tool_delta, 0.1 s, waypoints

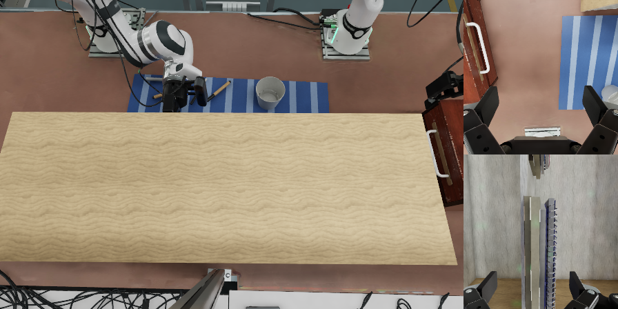R -177 735 301, -1 0 -100, 0 -100 0, 88. L 477 554 301, -1 100 -4, -100 0 7, 88. Camera 1034, -1 95 32, 100 1 0

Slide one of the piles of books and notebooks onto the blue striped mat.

R501497530500500500501
